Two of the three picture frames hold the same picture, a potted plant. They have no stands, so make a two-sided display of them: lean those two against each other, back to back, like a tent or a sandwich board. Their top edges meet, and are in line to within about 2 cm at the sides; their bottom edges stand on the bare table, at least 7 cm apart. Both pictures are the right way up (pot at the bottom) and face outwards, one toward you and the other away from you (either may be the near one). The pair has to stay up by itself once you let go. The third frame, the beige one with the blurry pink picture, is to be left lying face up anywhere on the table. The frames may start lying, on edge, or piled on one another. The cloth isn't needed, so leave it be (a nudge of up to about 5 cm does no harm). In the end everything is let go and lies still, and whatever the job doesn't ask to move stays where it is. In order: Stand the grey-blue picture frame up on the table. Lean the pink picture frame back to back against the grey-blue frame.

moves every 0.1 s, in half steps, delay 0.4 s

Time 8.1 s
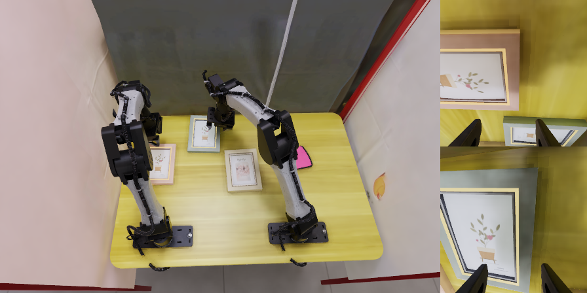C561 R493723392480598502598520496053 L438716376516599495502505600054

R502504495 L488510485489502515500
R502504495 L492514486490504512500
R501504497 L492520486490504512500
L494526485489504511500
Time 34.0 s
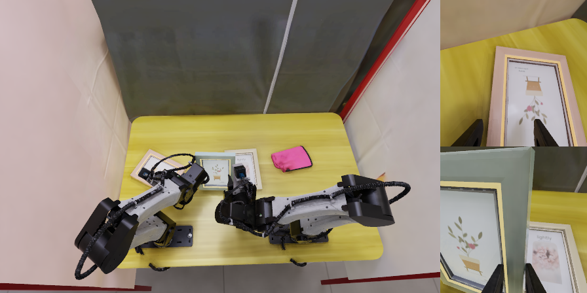C561 R507705335477536590597505523021 L439722335438562547546480587050

R496498500 L487482505508498514500
R496498500 L486482503507498512500
L488484502507498512500
L488484502505498513500
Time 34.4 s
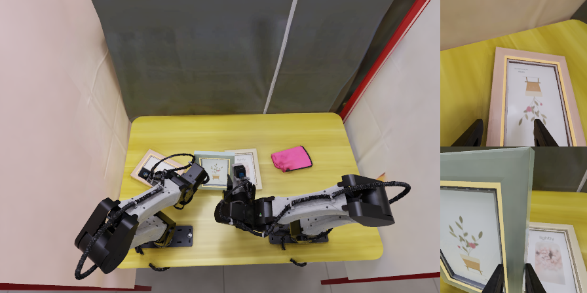C561 R506704335476536590597507523021 L439722335437562547546480587050

L488484502504498511500
L478496500504498511500
L467508498504500511500
L462516495504502511500
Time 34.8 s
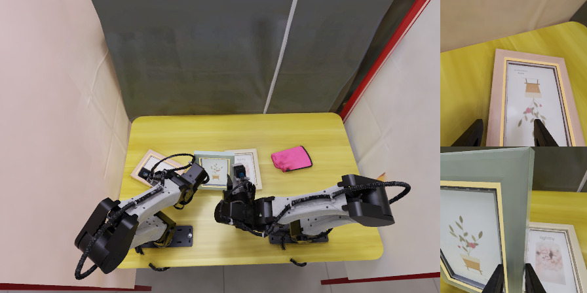C561 R506704335476536590597507523021 L439722336437561548546479587050

L463514499504502511500
R504504499 L474508505506504511500
R504504500 L483506511504504511500
R504504500 L488504513505502509500
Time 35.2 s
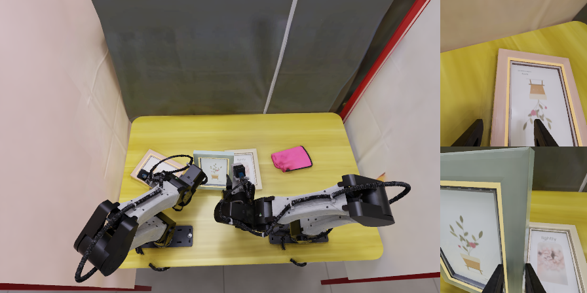C561 R505704335475536590597508523021 L437724334436561548545479587050

R504504500 L490504512505500509500
R504504500 L491504510504500509500
R504504500 L490506508503500507500
R504504500 L488508507501498508500
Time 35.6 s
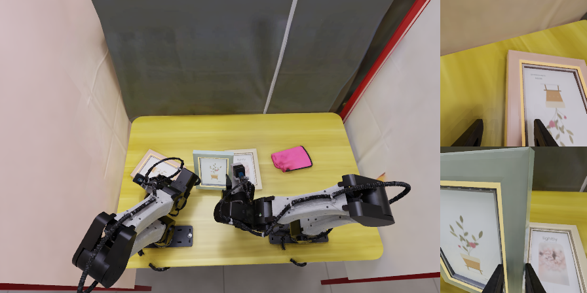C561 R505703335475536590597509524021 L433728333436560549547480586050

R504504500 L488504507503498507500
R504504500 L491500505501498508500
R504504499 L491500499498500507500
R504504499 L490498497497498508500
